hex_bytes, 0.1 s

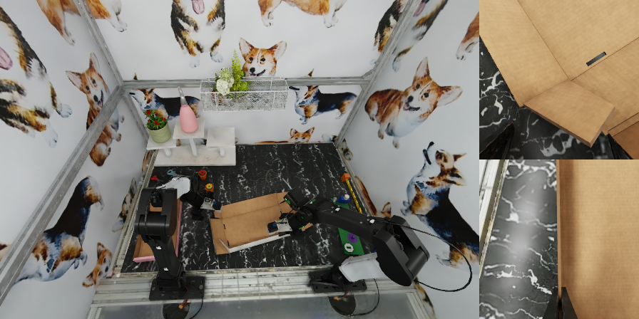R 173 838 300, -44 89 -11, -26 -1 96, 3. L -132 865 413, 52 85 -9, -30 9 -95, 91. Camera 895, 0 76 65, 100 0 0

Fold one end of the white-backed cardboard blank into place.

800800800800800800FFF8008008007FD7FD809001
